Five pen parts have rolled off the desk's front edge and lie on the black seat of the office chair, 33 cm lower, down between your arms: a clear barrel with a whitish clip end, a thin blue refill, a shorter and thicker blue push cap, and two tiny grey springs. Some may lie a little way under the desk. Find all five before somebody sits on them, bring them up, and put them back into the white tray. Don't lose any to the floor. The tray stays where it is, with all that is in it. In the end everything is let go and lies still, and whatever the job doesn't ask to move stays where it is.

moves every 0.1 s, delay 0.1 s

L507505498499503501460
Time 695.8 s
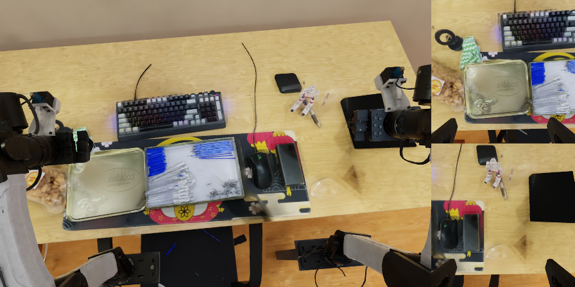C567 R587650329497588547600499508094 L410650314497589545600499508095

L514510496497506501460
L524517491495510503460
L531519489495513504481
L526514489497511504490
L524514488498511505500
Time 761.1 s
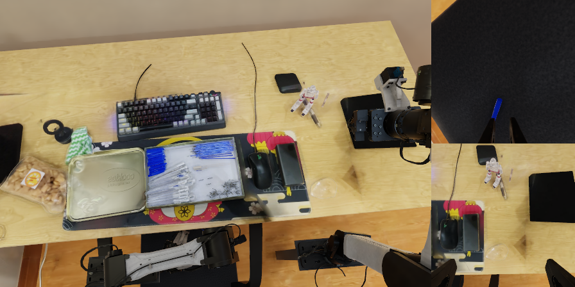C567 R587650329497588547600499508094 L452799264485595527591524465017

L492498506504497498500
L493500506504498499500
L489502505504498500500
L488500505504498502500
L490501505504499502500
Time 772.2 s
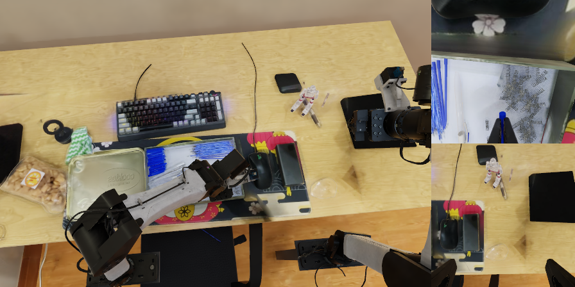C567 R587650329497588547600499508094 L500716311514596525520522404005

L514497512501505494500
L515495509501505494500
L514495509501504494500
L513497508501503495500
L512499508501503495500
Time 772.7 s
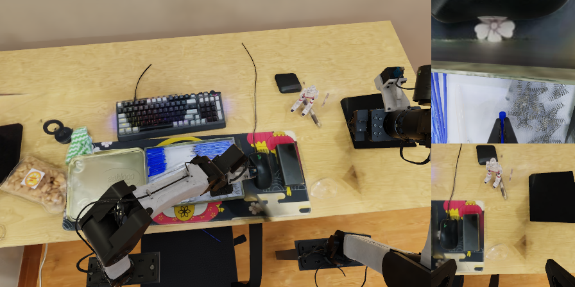C567 R587650329497588547600499508094 L501720314515596523517521404005

L512496507501503495500
L512496506501503495500
L510498505501502496500
L510498504501502496500
L509497504501502496500
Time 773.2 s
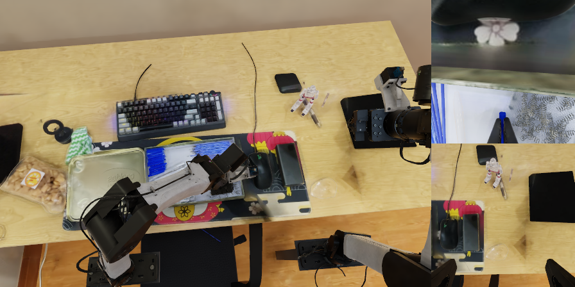C567 R587650329497588547600499508094 L502722315517596524516521404005

L508497503500502496500
L508497502500502497500
L507497502500502497500
L507497502500502497500
L507497502500502497500
L507497502500502497500
L507497502500502497500
L507497502500501497500
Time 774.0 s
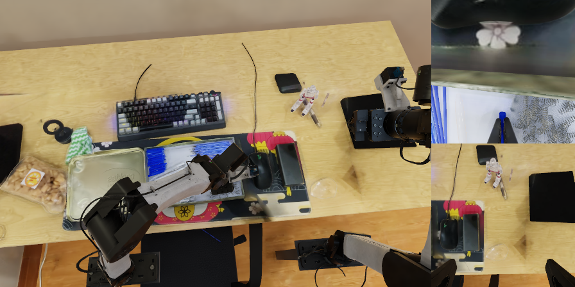C567 R587650329497588547600499508094 L502722316517596524516521404005

L507497502500501497500
L507497502
L506497501
L506497501
L506497501
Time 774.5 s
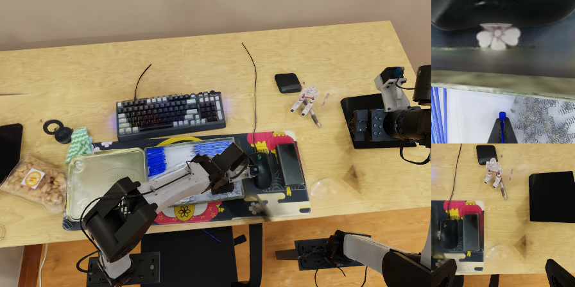C567 R587650329497588547600499508094 L502722316518595524515521403005

L505497501
L505497501
L505497501
L505497501
L504497501
L502497501
L501497501
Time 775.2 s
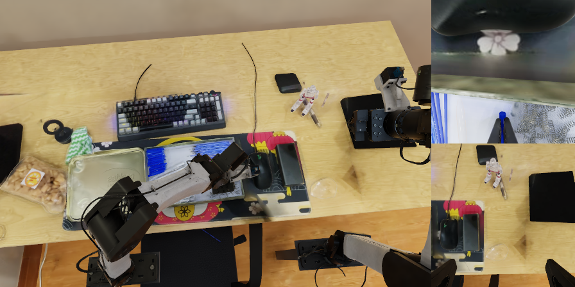C567 R587650329497588547600499508094 L503722316520595524515521403005

L501497501
L501497501
L500497501
L500497500
L500497500
L500497501
L500497500
L500497500
L500497501
L500497501501500500516
L500497501501500500516
L499498500500500501511
L498499498
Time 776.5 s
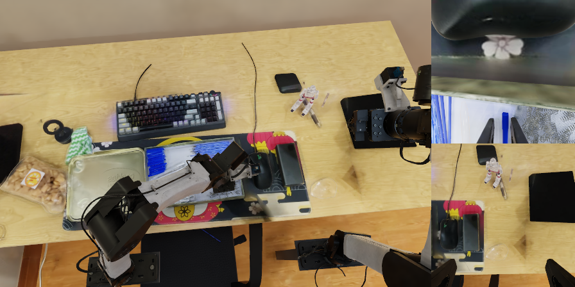C567 R587650329497588547600499508094 L504721317521595524516521404019

L498499497
L498499497
L497490495
L497481493499499501500
L496469481499494501500
L495458469500490500500
L494457458500486499500
L493463453501483499500
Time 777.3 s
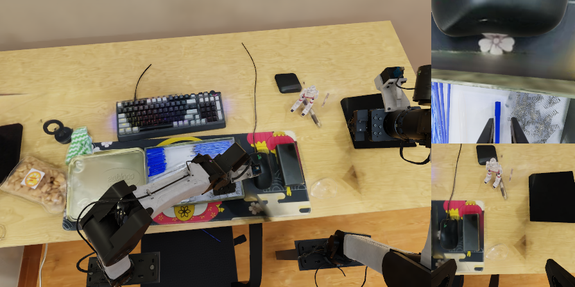C567 R587650329497588547600499508094 L505716312520595523519519404019

L487477454500481501500
L482494453499480504500
L482500454499480504500
L484501456500481502500
L486503459501481501500
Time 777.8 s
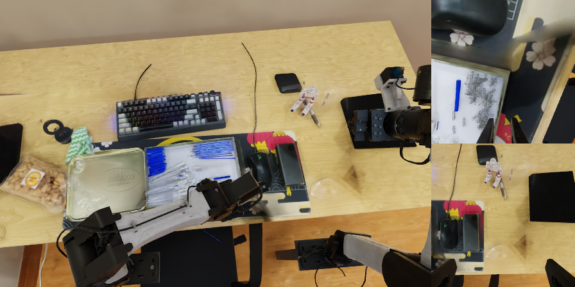C567 R587650329497588547600499508094 L507710293518595525534517408019

L488505461502481500500
L489507463503481500500
L488512465504481499500
L488515467504481499500
L489517471505481498500
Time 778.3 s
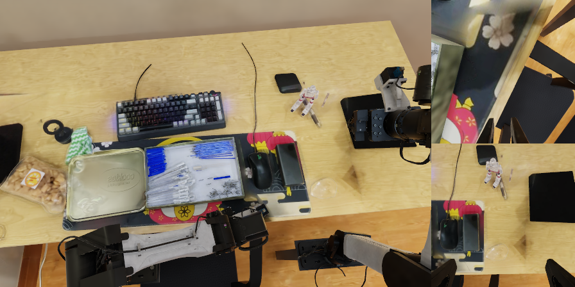C567 R587650329497588547600499508094 L506715276513596526549516414019

L490521473506481498500
L489527475506480498500
L486530478506480499500
L485531481507480498500
L486532483508479496500
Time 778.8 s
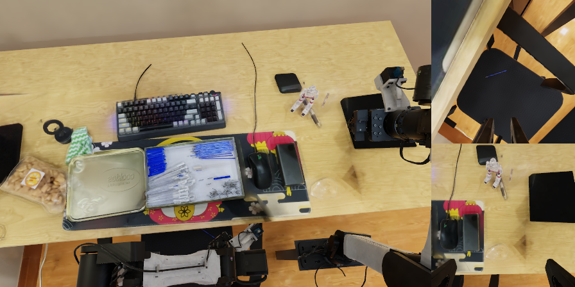C567 R587650329497588547600499508094 L505726262509595529563517424019

L486531485508480496500
L485533488509480495500
L485534491509480494500
L484534493509480494500
L483535497509480494500
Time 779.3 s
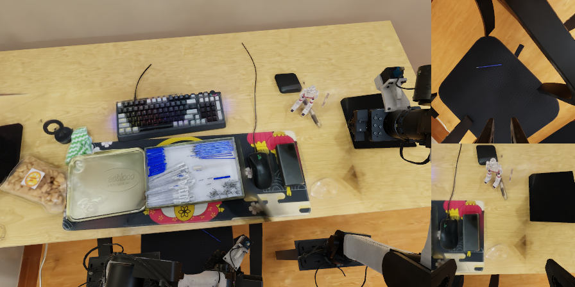C567 R587650329497588547600499508094 L501741253505594534577518439019

L483535500509479493500
L483532502509481493500
L482532506509480493500
L482533510510480493500
L483528512510482494500
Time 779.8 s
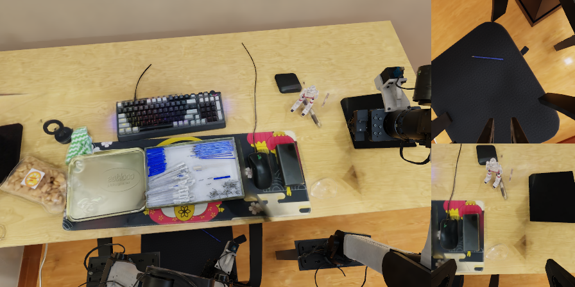C567 R587650329497588547600499508094 L496758250502592539590516459019

L480527517510482494500
L481526520510481493500
L483520520509484494500
L480521525509482495500
L480521529510480495500
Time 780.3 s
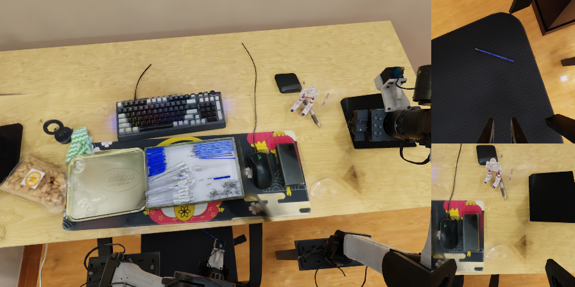C567 R587650329497588547600499508094 L491771252499590543597511480019

L483514527509483497500
L482514529509482497500
L486514530509481496500
L485517535509478495500
L481518538508476496500
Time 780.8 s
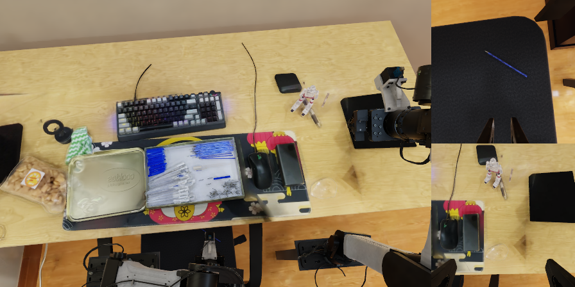C567 R587650329497588547600499508094 L487781260493589545600506504019

L481515538508476496500
L485514537508476496500
L486516536508477496500
L485516534507479497500
L485510526507485500500
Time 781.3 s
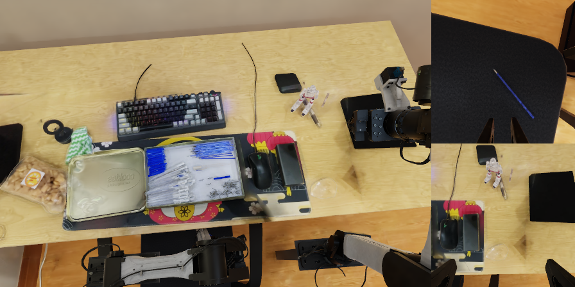C567 R587650329497588547600499508094 L484791272487589544593497535019

L484508520506489501500
L486507516506491502500
L485508515505492503500
L484506513505493504500
L483504511505495505500
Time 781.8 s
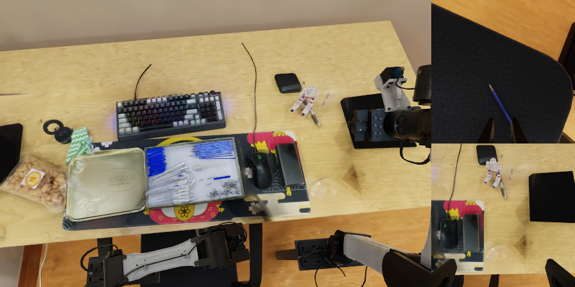C567 R587650329497588547600499508094 L483798278485589543587491549019

L484503507505497505500
L484503506504498506500
L483502507504498506500
L483501507504498506500
L483501506504498506500
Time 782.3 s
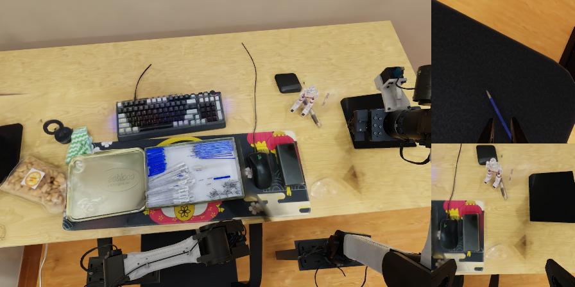C567 R587650329497588547600499508094 L483801279485589543585490552019

L483500504504499506500
L483498504504499507500
L483495504504499507500
L484494504504499507500
L482494503504499507500
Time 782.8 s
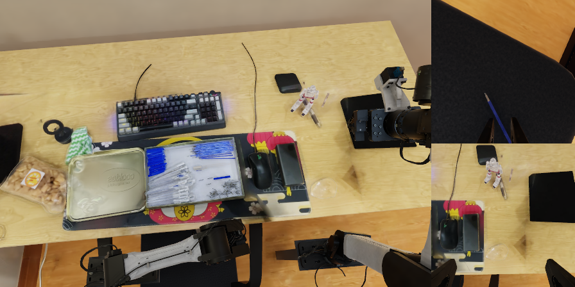C567 R587650329497588547600499508094 L483803280485589543585489552019

L482494503504499507500
L482494503504499507500
L482494503504500507500
L482494503504500507500
L485495503504500507500
L486495503503500506500
L485495503503500506500
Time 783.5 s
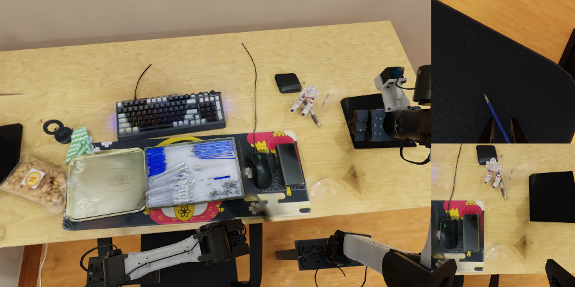C567 R587650329497588547600499508094 L483803280485589543584489552019

L485495502503500506500
L486495503503500506500
L486495503503500506500
L486495502503500506500
L486495503503500506500
L486495503503500506500
L486495503503500506500
L486495502503500506500
L485499502503500506518
L484503502502500506518
L484506501502500505510
L486505501502500505500
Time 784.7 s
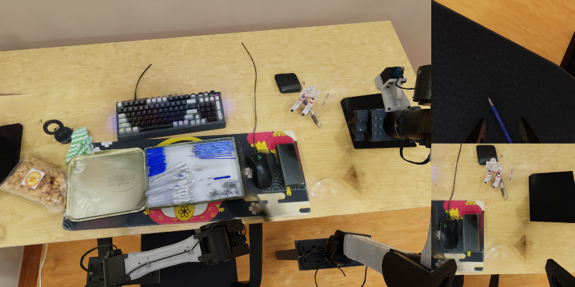C567 R587650329497588547600499508094 L481803280483588544585491552037

L490505502502500503500
L495505503502500502500
L496505503
L496506502
L496508501
